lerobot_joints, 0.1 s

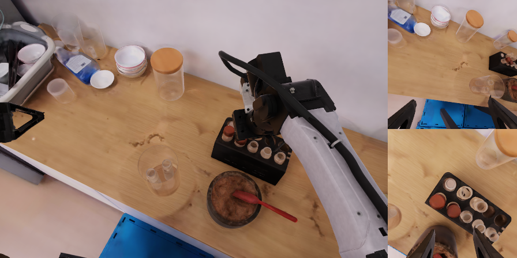R joints 22 109 104 -65 2 2, 408 -69 183, 32 10 -94, 34 -94 1, 48. L joints 50 89 102 -87 43 40, 278 385 310, 65 -27 -71, -5 -95 31, 92. Camera 102 9 703, 47 9 -88, 19 -98 0
{"right_j1.pos": 22.0, "right_j2.pos": 109.4, "right_j3.pos": 104.0, "right_j4.pos": -65.2, "right_j5.pos": 2.3, "right_j6.pos": 1.9, "right_grip.pos": 52, "left_j1.pos": 49.7, "left_j2.pos": 88.9, "left_j3.pos": 101.7, "left_j4.pos": -86.6, "left_j5.pos": 42.8, "left_j6.pos": 40.0, "left_grip.pos": 100}

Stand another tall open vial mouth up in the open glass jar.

{"right_j1.pos": 15.4, "right_j2.pos": 108.2, "right_j3.pos": 102.8, "right_j4.pos": -64.1, "right_j5.pos": -5.2, "right_j6.pos": -14.4, "right_grip.pos": 52, "left_j1.pos": 49.7, "left_j2.pos": 88.9, "left_j3.pos": 101.7, "left_j4.pos": -86.6, "left_j5.pos": 42.8, "left_j6.pos": 40.0, "left_grip.pos": 100}
